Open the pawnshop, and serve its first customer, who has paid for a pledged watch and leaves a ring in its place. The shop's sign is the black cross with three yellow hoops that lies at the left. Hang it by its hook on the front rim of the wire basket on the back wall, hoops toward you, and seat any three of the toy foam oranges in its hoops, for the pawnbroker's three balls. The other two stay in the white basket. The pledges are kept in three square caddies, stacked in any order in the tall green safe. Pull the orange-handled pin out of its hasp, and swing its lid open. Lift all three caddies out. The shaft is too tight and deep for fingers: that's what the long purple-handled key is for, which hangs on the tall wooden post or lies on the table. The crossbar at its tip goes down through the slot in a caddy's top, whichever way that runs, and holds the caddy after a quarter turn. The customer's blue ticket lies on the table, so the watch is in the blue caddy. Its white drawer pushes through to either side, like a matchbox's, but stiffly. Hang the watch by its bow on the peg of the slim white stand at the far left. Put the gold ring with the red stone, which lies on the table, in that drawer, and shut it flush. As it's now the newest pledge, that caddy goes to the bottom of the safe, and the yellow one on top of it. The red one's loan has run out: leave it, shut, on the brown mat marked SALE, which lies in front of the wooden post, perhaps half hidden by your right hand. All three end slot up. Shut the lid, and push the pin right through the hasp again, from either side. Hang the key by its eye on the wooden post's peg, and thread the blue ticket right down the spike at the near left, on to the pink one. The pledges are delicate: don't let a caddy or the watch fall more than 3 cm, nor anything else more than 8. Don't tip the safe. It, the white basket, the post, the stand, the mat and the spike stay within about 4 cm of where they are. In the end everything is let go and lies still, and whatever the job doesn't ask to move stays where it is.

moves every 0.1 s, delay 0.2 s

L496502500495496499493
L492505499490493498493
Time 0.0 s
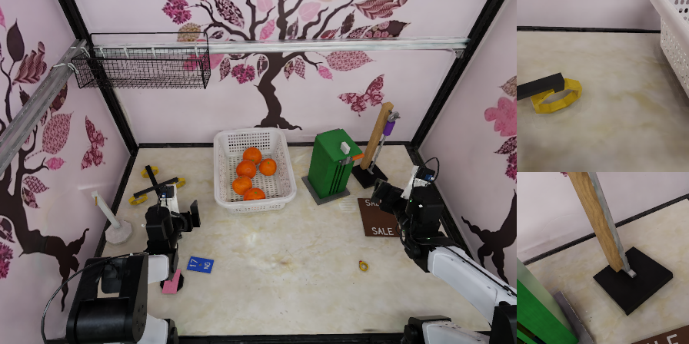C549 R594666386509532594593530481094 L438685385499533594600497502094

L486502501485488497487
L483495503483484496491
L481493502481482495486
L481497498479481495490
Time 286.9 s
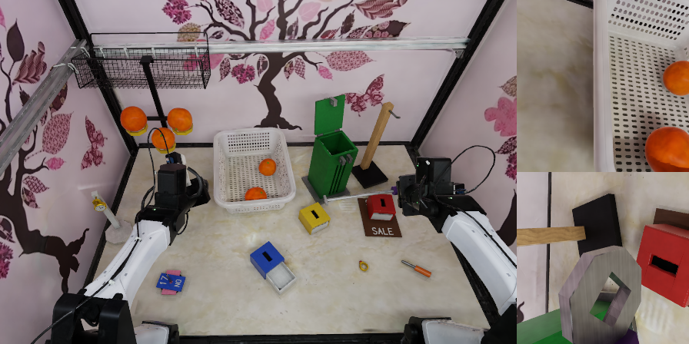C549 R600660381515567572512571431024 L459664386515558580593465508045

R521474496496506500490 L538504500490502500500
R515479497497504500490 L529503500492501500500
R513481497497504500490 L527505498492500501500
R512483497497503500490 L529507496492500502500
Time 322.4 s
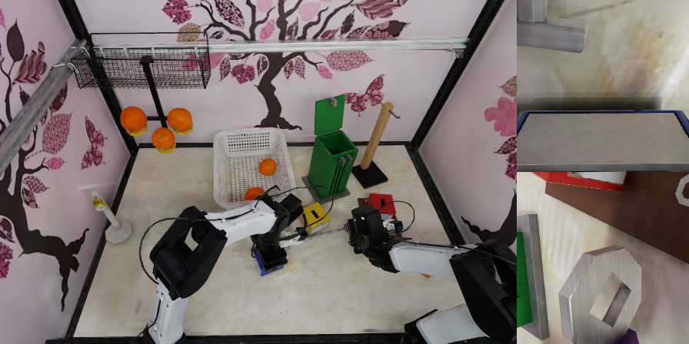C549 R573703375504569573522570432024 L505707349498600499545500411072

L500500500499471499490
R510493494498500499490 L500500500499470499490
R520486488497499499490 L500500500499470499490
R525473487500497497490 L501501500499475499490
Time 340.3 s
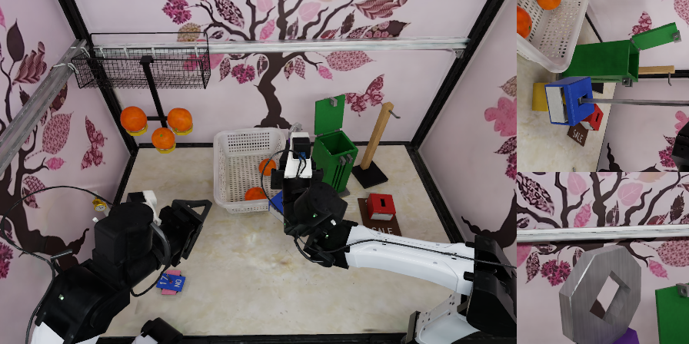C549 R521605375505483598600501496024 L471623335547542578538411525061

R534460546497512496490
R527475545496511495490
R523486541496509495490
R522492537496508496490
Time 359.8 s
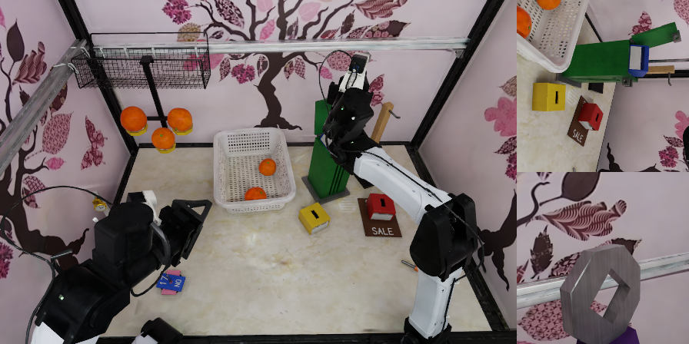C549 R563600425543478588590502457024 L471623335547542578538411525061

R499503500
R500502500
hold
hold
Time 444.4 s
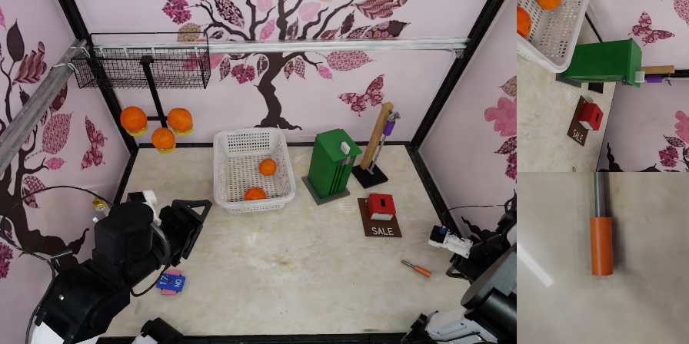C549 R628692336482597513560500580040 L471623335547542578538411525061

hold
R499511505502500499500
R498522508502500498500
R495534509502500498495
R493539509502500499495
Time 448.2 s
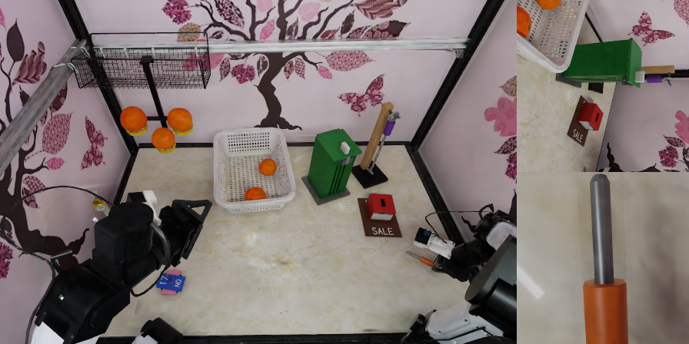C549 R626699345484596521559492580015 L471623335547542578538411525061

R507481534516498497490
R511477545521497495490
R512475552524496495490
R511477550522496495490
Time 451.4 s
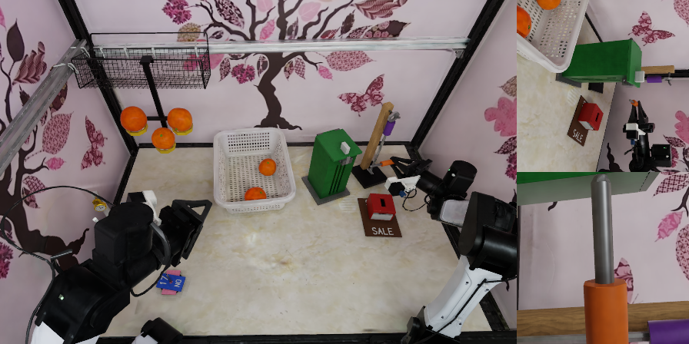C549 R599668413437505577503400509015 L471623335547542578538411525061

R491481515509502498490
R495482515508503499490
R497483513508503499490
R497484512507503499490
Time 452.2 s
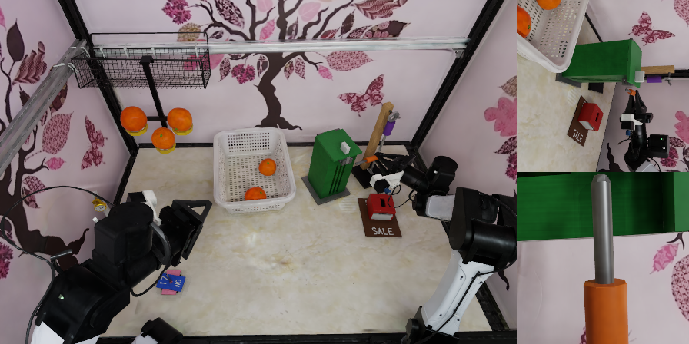C549 R590666417434503575501400505015 L471623335547542578538411525061

R502486508506503500490
R504486506506503500490
R504486506506503500490
R504485506506503499490
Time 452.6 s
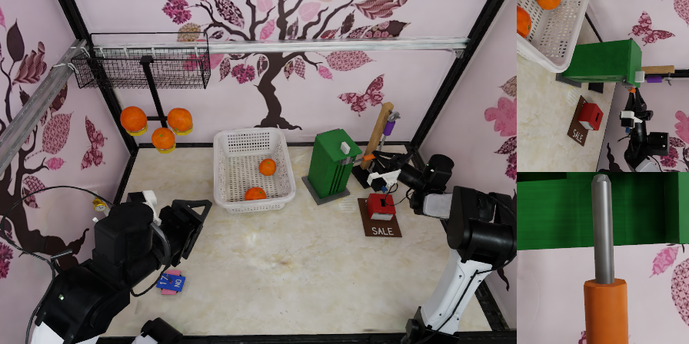C549 R589667418434503575501400505015 L471623335547542578538411525061

R504485506506503499490
R503486505506502499490
R502489503504502500490
R501494501
R500497500
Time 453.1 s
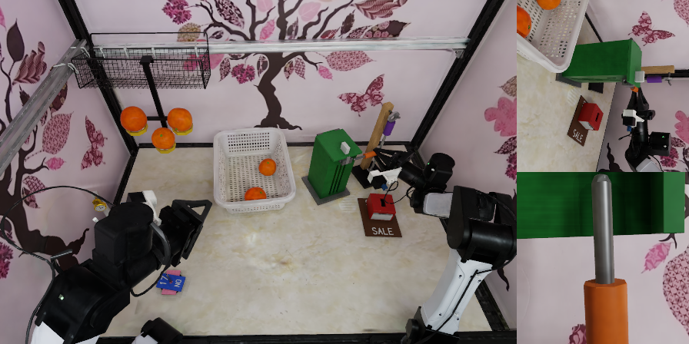C549 R590664420435500576501400501015 L471623335547542578538411525061

hold
hold
hold
R497500497500497500490
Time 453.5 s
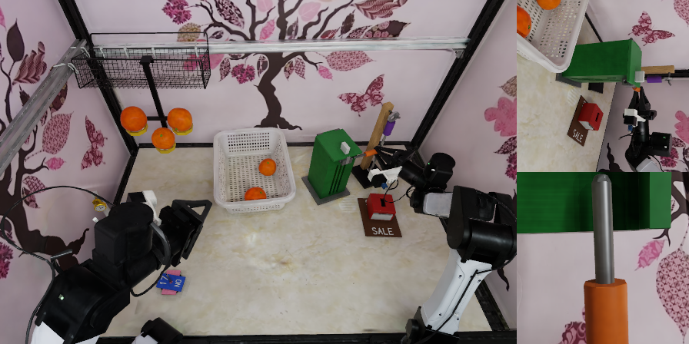C549 R590663420436499577501400500015 L471623335547542578538411525061

R494500495500495500490
R492500495500495500490
R490500495500495500490
R488500496500495500490
R488500496500494500490
R491500496500495500490
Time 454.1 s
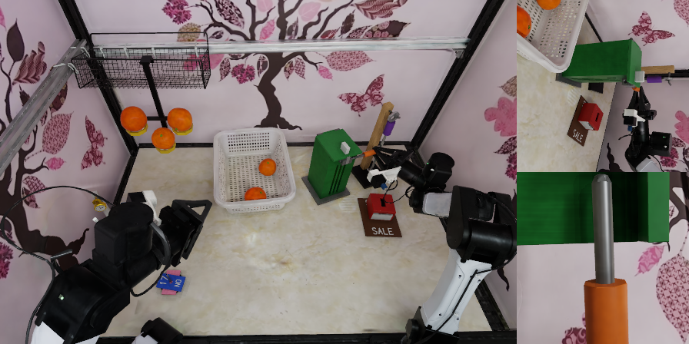C549 R588663419434499575501400500015 L471623335547542578538411525061

R492500496500496500490
R490500496500495500490
R490500496500495500490
R490500496500495500490
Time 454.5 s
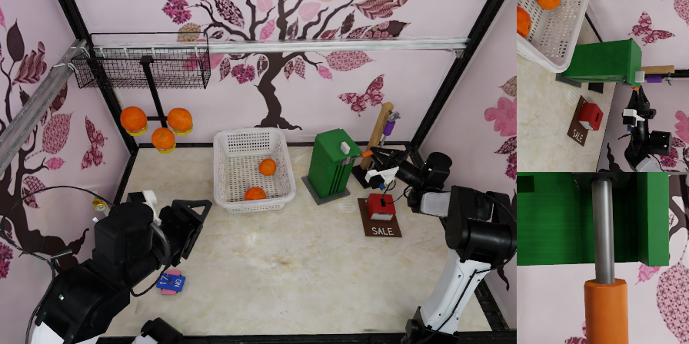C549 R587663419433499574501400500015 L471623335547542578538411525061

R491500496500495499490
R493501496500495499490
R495501496500496499490
R497501496500497500490
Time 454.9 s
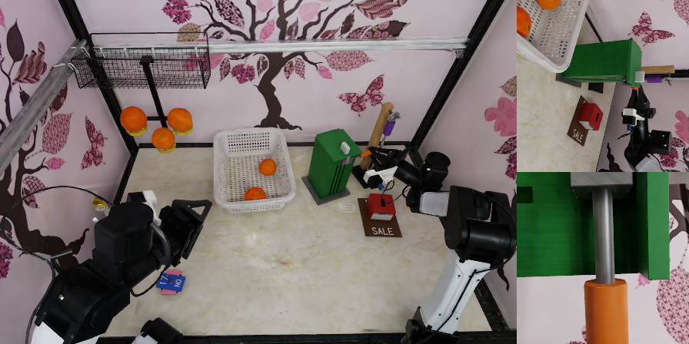C549 R585663419432499573501400500015 L471623335547542578538411525061

R498501496
R498501497
R498501497
R498501497
R498501497
R498501497
R498501497
R498501497
R498500497
R499501497
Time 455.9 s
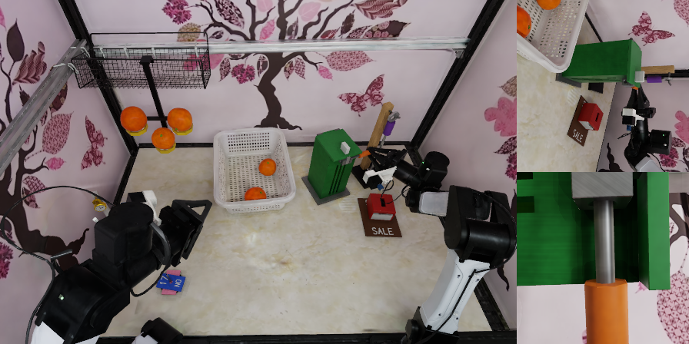C549 R584663419431499572501400500015 L471623335547542578538411525061

R499500497
R498500498
R494501495500496500508
R491501492500493500500
R488501491500492500500
R491501497500497500500
R494501501499500500500
R493501501
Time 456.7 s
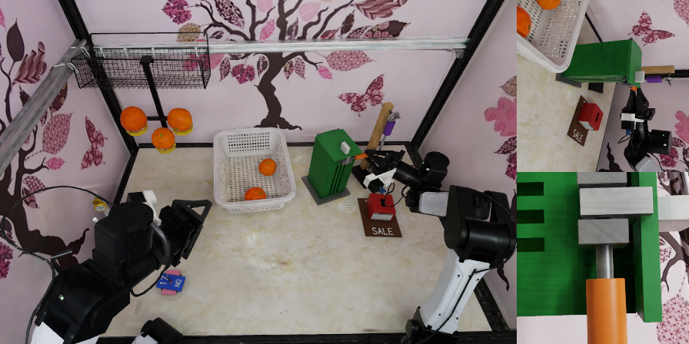C549 R581663416424499565501400499016 L471623335547542578538411525061

R490501500499499500500
R487501499
R486501499499498500500
R486501499
R486501499
R486501499
R486501499
R487501499
R488501499
R488501499
R488501499
R488501499
R488501499
R488501499
R488501499
R488501499
R488501499
R488501500
R489501501499500500500
R488501500499499500500
R487501499499498500500
R487501499
R487501499
R487501499
R487501499
R487501499
R487501499
R487501499
R487501499
R487501499
R487501499
R487501499
R487501499
R487501499
R493501499499498500514
R500501499499498500506
R511501500499501500507
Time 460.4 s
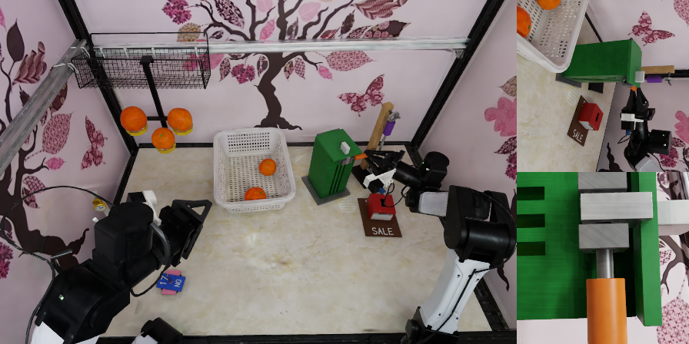C549 R579663414421499562501400499020 L471623335547542578538411525061

R523501502500504500500
R530501499500506500512
R539501500500510500509
R549501499499513500520
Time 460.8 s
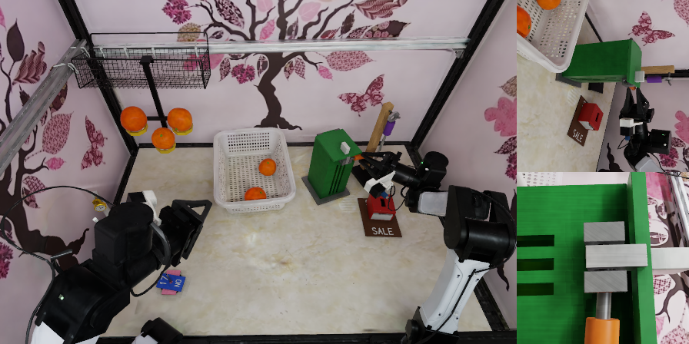C549 R577663410415499552501400499031 L471623335547542578538411525061

R550501498499514500516
R546498498500514500508
R538495501501514500500
R535492503501515499509
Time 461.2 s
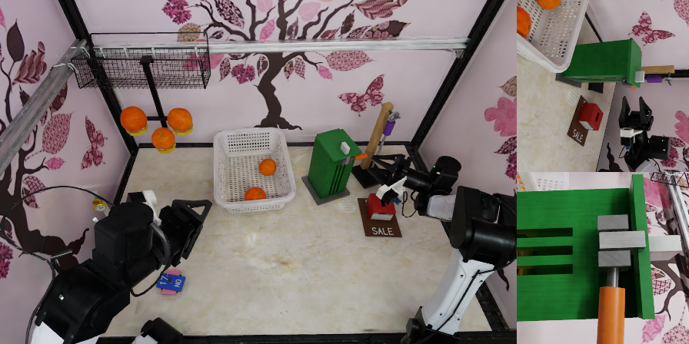C549 R586665405414499551501400501051 L471623335547542578538411525061

R533492506501516499509
R533492507501516500505
R533495509500517500500
R532497509499517500500
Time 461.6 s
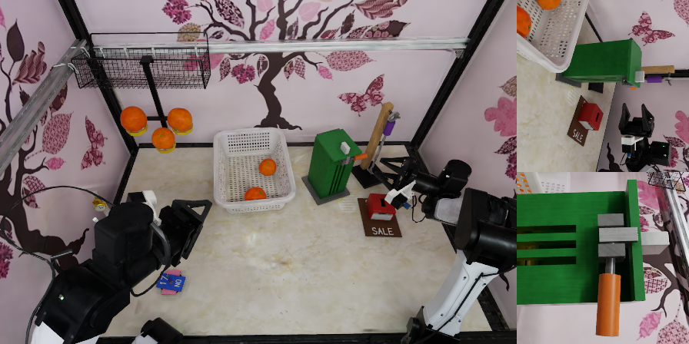C549 R589664402413499550501400500059 L471623335547542578538411525061

R532497510499517501500
R532496510500517500500
R530496511500517500500
R527496512499517500500
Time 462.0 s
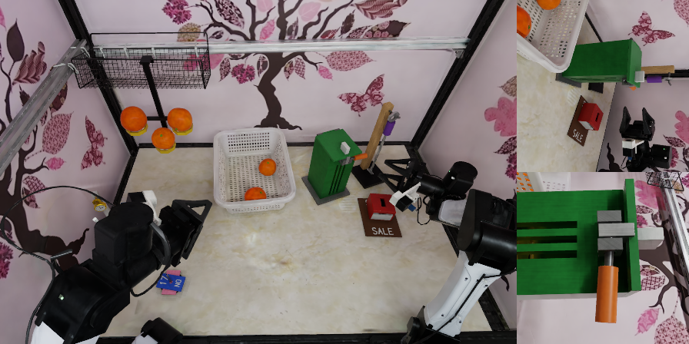C549 R592664401413499550501400500059 L471623335547542578538411525061

R525495513500517500500
R524495514500517500500
R525496514499517501500
R525496515499517501500
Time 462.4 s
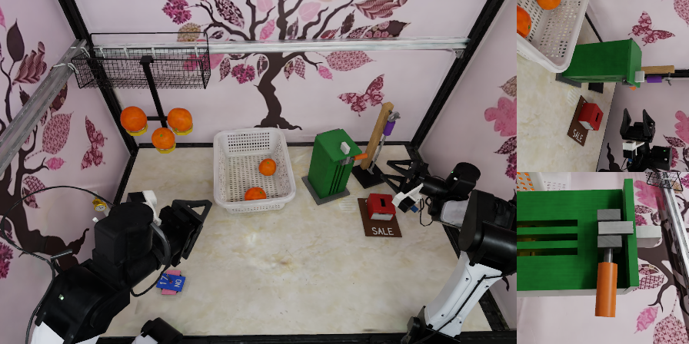C549 R593664400413499550501400500059 L471623335547542578538411525061

R522496515499516501500
R517497514499514501500
R511499513499512501500
R509501511499509501500
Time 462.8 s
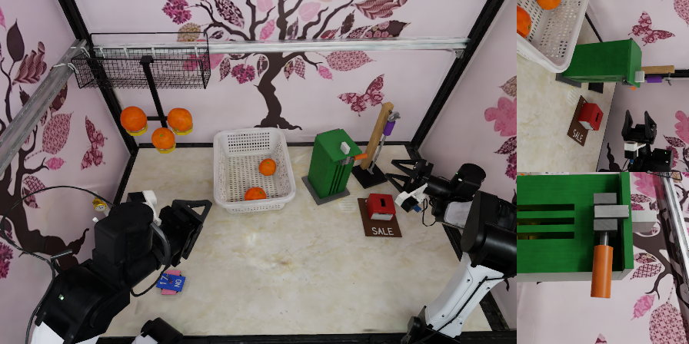C549 R597663401417499555500400499059 L471623335547542578538411525061

R507501509499507501500
R505501507499505500500
R504501504500503500500
R502501502
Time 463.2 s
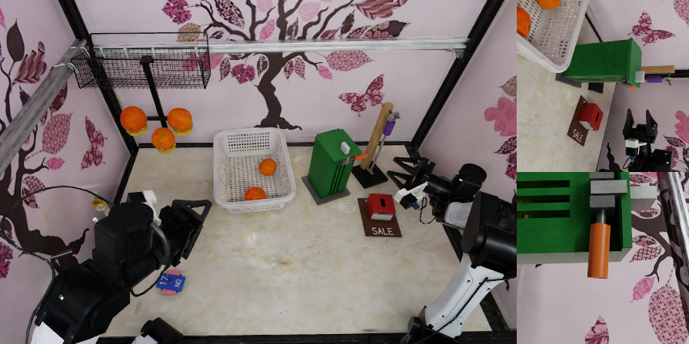C549 R598663403421499561501400500059 L471623335547542578538411525061

hold
hold
hold
R494499508501504499495
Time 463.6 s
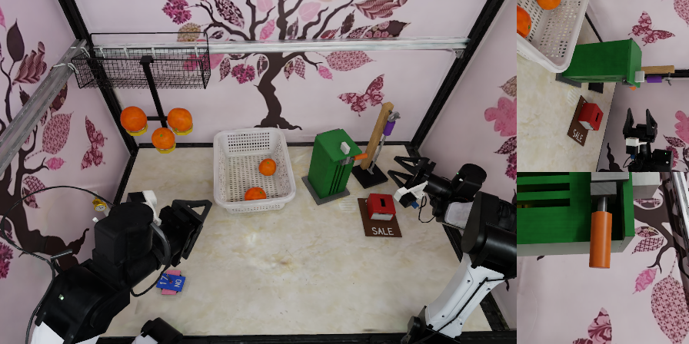C549 R599663404422499563502400501059 L471623335547542578538411525061

R488500516501508499495
R480500525501513500492
R472500530501516500492
R472499528501514500492
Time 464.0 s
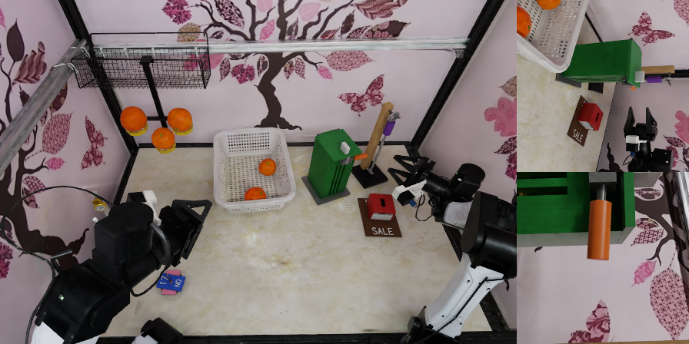C549 R597663407426499567501400500053 L471623335547542578538411525061

R478498525501511500492
R484497522501508500492
R486497521501505499492
R489497517501502499492
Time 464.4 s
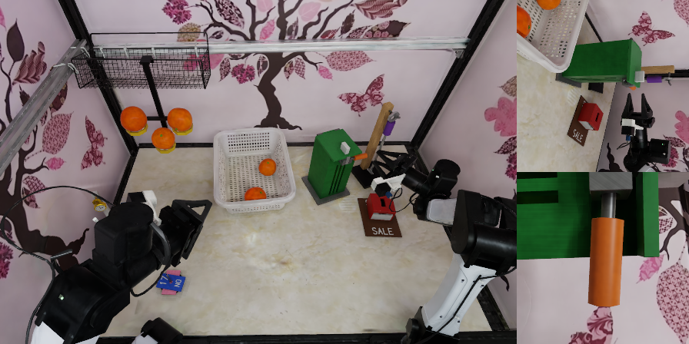C549 R589664414433500575501400501040 L471623335547542578538411525061

R492501512500501500492
R494506508499500500492
R495508506498499500492
R494507505499499500492
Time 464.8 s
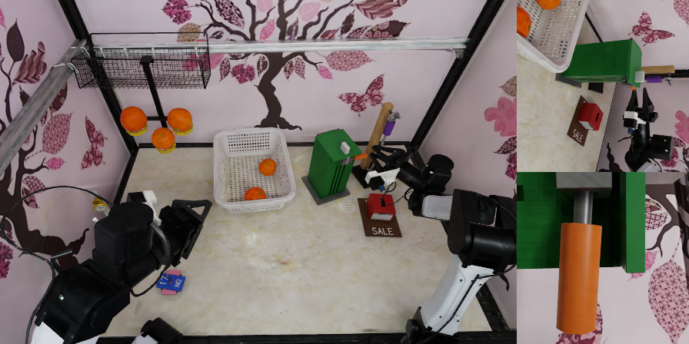C549 R587661417435498576501400498029 L471623335547542578538411525061

R491506504499499500492
R489506503499499500492
R488505501499499500492
R489503500500499500493
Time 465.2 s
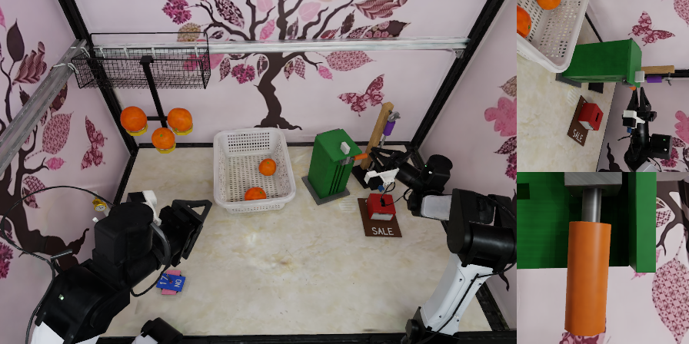C549 R586662417435499576501400499017 L471623335547542578538411525061

R489504499500499500494
R488504497500499500495
R490503497500499500495
R490503496500500500495
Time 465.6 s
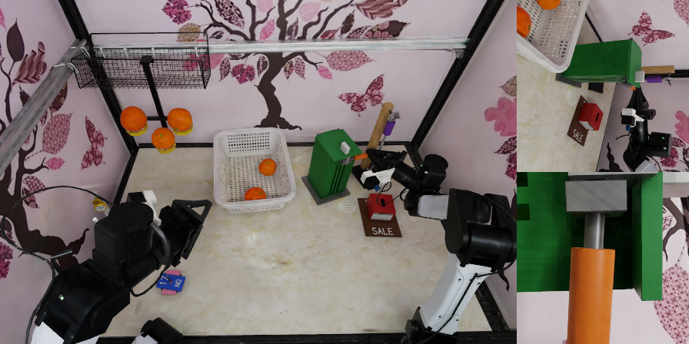C549 R583662418435499576501400499005 L471623335547542578538411525061

R488503495
R487503494
R489500494
R492497495501498499506
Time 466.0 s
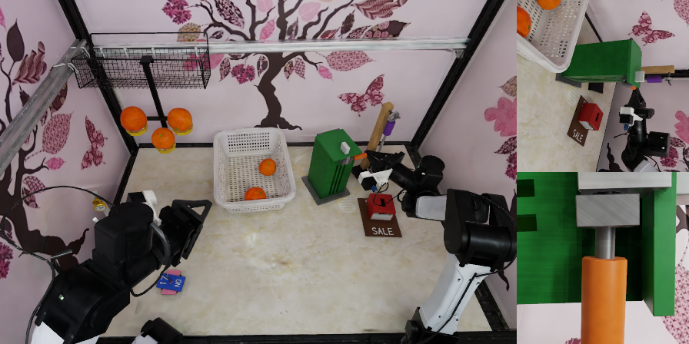C549 R582664417436500577501400500000 L471623335547542578538411525061

R495496496
R496495496
R495495496
R496496496
R496496497
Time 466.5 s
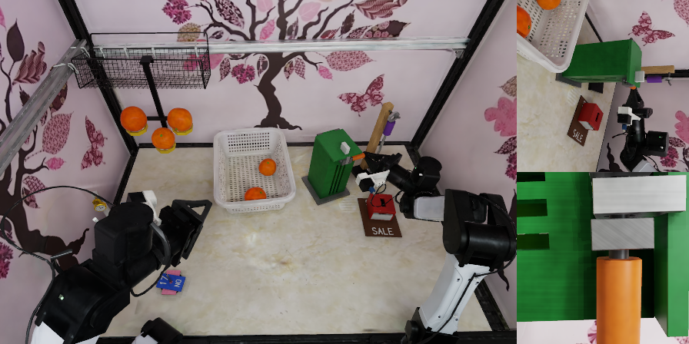C549 R581664417436500576501400501000 L471623335547542578538411525061

R498498498
hold
hold
hold
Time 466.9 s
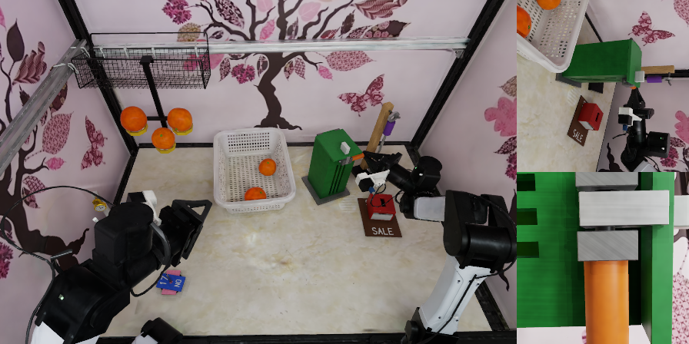C549 R580663416435499576500400499000 L471623335547542578538411525061

R506501500499499501514
R514501501499499501506
R522501491500499500515
R527500483500499500512
R527500479500499500509
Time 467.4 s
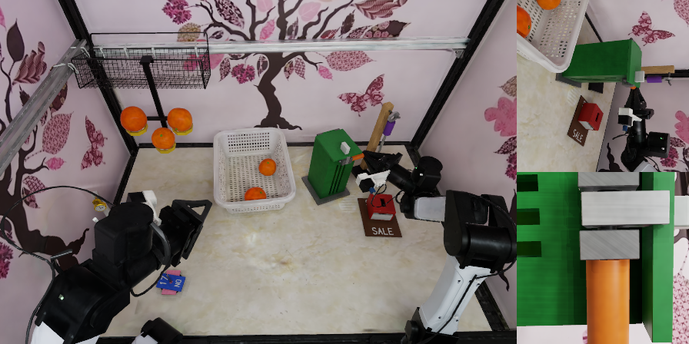C549 R581663416434499575500400499010 L471623335547542578538411525061

R522497479501499500515
R516495483502499500514
R514497486502499500508
R513498489
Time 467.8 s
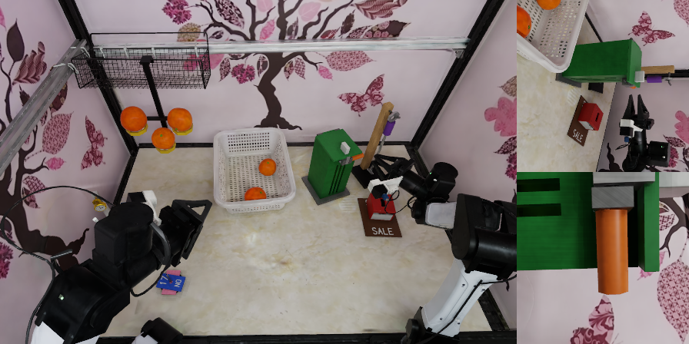C549 R589664409435500576501400501033 L471623335547542578538411525061

R512498491
R511497492
R511496493
R511496493
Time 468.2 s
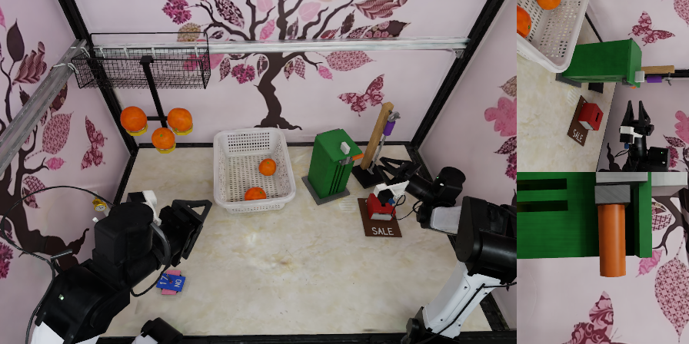C549 R591664406434500575501400501033 L471623335547542578538411525061

R511497493
R509498495
R507498498
R506498499
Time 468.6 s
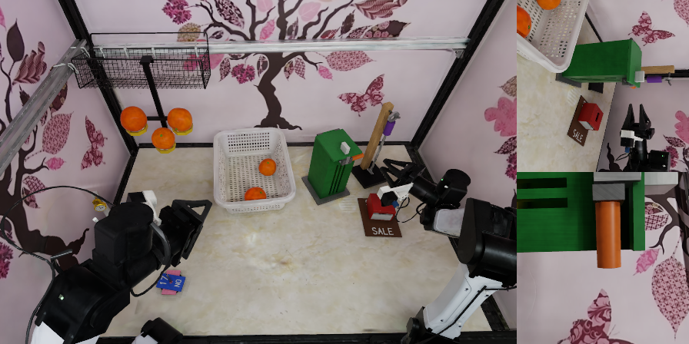C549 R593664404434500575501400500033 L471623335547542578538411525061

R506498500
R506498500
R506498500
R505499500
R503499500
